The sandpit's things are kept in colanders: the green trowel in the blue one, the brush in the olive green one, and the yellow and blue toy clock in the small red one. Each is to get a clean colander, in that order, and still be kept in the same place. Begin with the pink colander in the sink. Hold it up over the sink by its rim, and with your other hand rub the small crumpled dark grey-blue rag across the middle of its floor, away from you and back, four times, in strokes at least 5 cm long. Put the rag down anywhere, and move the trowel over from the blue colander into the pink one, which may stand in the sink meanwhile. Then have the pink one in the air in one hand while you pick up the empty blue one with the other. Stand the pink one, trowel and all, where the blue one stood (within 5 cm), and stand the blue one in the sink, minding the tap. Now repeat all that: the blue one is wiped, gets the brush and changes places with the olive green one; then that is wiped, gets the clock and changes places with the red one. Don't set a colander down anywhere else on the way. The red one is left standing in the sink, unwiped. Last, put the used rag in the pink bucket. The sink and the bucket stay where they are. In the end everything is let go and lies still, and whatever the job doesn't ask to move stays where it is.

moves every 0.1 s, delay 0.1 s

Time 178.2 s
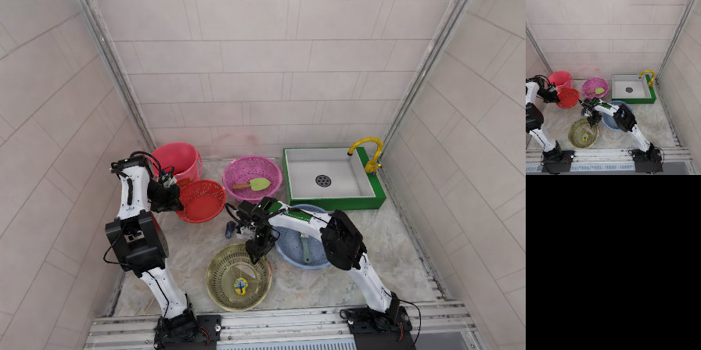C550 R496717333485593467438465430044 L428686366541591509411542480003

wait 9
R500494501 L503498503
R501489503 L507496506500499500499
R503477506 L514493513500497500499
R503466509 L520491517499496500499
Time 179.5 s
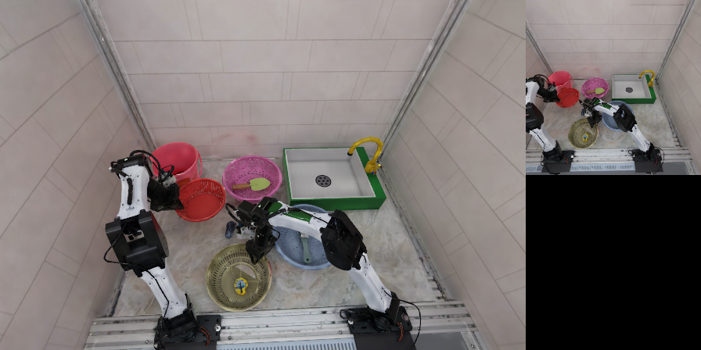C550 R497716332486593466437465431044 L428685367540591510412542479003

R505453513 L530487524499494500499
R510447514501499500500 L536486528498492500499
R520443515505506500500 L544485532497490499499
R529443514509513500500 L550486534497488499499
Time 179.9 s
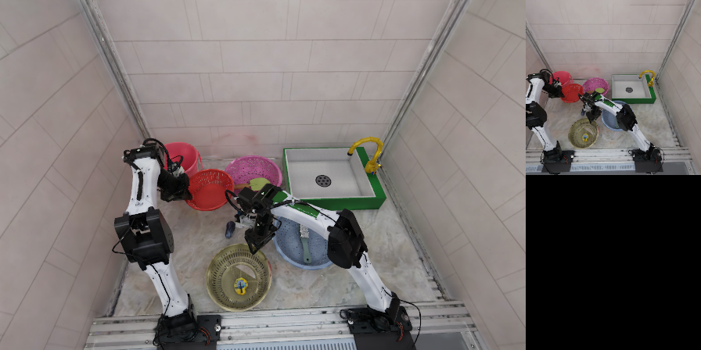C550 R496702337481593469438464430044 L437680377539591513412541477003

R537448517510526500500 L556493532496487499499
R537445525512536502500 L559498529496486499499
R532452534510544503500 L561507523496486500499
R525462542508548503500 L562513520497487500499
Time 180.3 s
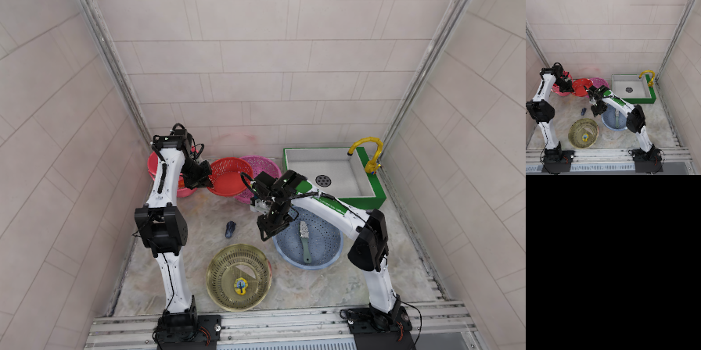C550 R507685342475595483423469444044 L456678387539591514414541469003

R521472546504550503500 L557518513498489501499
R520476547502551503500 L553521509500492501499
R519475548502551505500 L542523502500495501499
R517468550503551507500 L535522498501497501499
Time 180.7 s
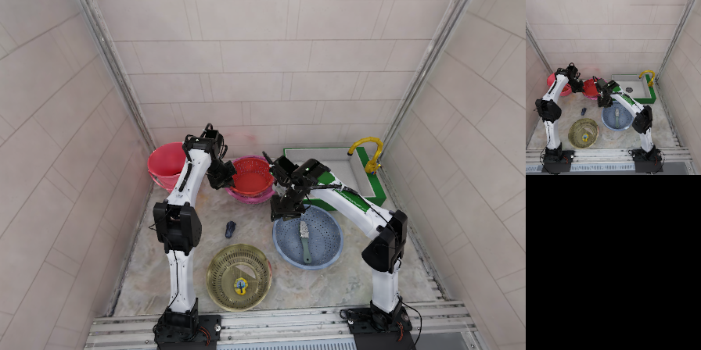C550 R515678354470595498406470485044 L475683389537592512416539462003

R514467551504549509495 L525513498503498501499
R513469550504547510495 L519504499505499500499
R510481546502542508500 L510494502507499500499
R508491544501538507500 L505488503507499499499
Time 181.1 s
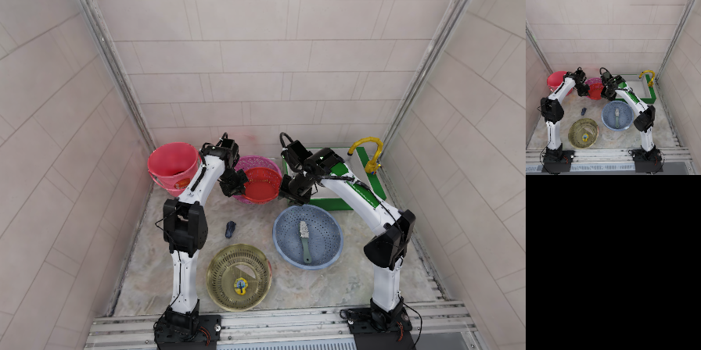C550 R520670367467593514412464529040 L483692387536593508416536460003

R501506540501530506500 L502485503507499499499
R496518537501524504500 L502484501507500499499
R493523531501516503500 L501485500506500500499
R492524526502510501500 L501486500506500500499
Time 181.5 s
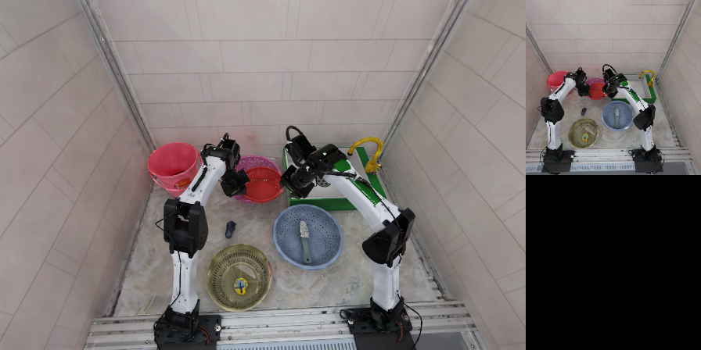C550 R521670376467592523425460553040 L484692388536593510416537459003

R494518520503506501500 L502488500505500500499
R496510517503504500500 L502493500503501500499
R497505515504503500500
R498502514504502500500 L500503500
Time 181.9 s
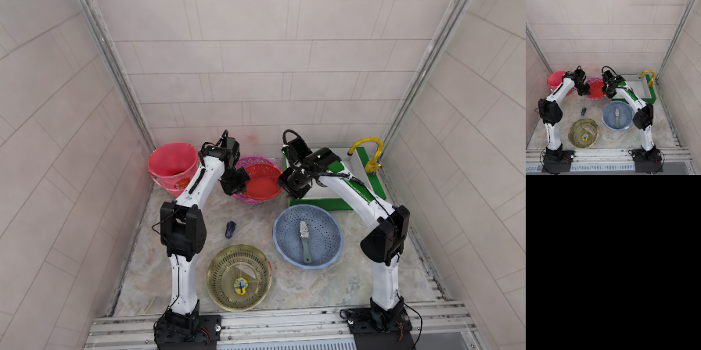C550 R520674378467592523428460557040 L484688388536592515416539461003

R498502513503502500500 L500503501
R499503512503502499500 L500503501
R499503510502502499500 L500503501
R499500508 L500503501
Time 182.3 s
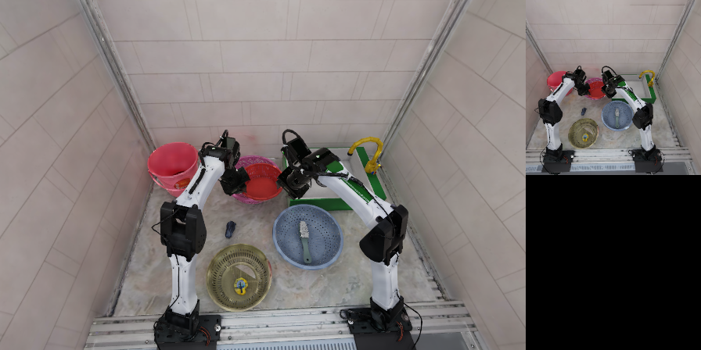C550 R520675380468591525429459557040 L484688388536592515416539461003

R499497505 L500503500
R500496503 L500503501
L500503500
L500503500
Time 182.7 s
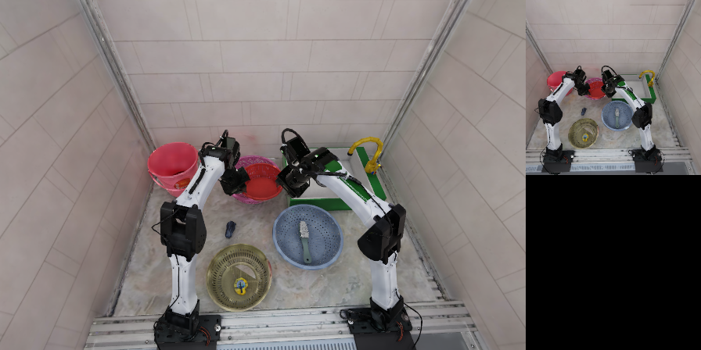C550 R519675382468591527429458557040 L484688388536592515416539461003

L500503500
L500503500
L500503501
L500502500
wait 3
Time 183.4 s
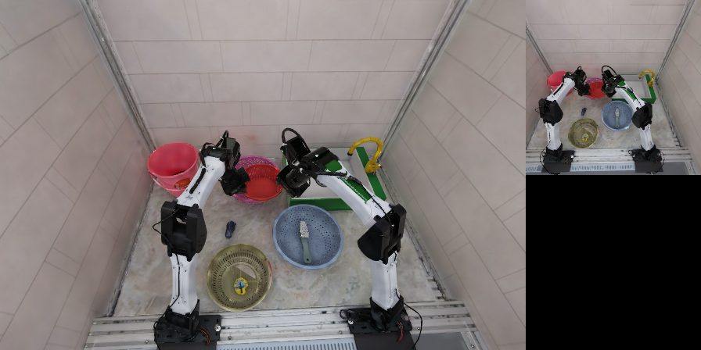C550 R519675382468591527430458557040 L484689388536592514416538461003

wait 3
R498504500
R496508502
R492517504500499500500
R488525507
R487532509
R487535511
R488530509
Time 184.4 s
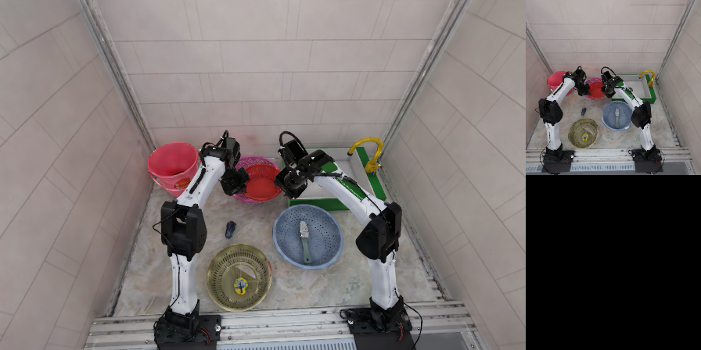C550 R518681384469591526429459558040 L484689388536592514416538462003

R488523508
R490514505
R492508502
R494507499
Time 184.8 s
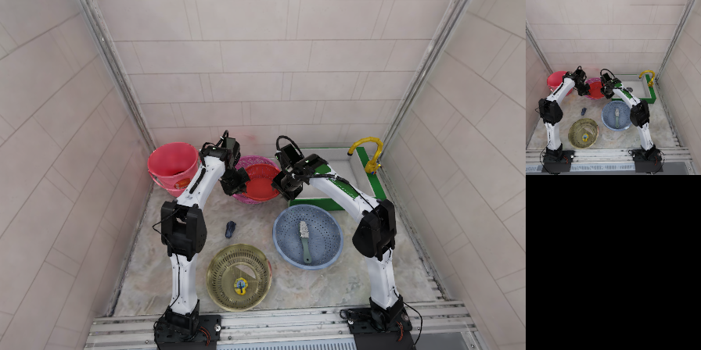C550 R516686386468591527430459558040 L484689388536592514416538462003

R495507497
R496508497
R496508496
R496505497
